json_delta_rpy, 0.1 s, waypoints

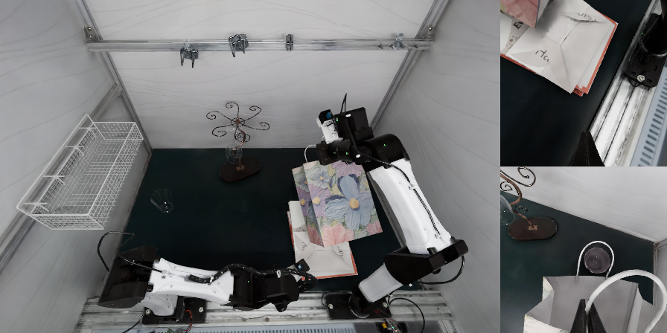R 383 -184 380, 71 12 -69, 28 -95 13, 3. L 55 -68 124, 33 -60 -72, -88 -47 -1, 0. Camera -124 65 890, 65 -2 -76, -2 -100 1

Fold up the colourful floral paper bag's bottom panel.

{"right": {"position": {"x": 0.0, "y": 1.5, "z": -49.6}, "rotation": {"roll": -2.3, "pitch": 9.8, "yaw": -5.4}, "grip": 0.00}, "left": {"position": {"x": -0.4, "y": -41.4, "z": 0.8}, "rotation": {"roll": -0.3, "pitch": 0.4, "yaw": 0.1}, "grip": 0.01}}
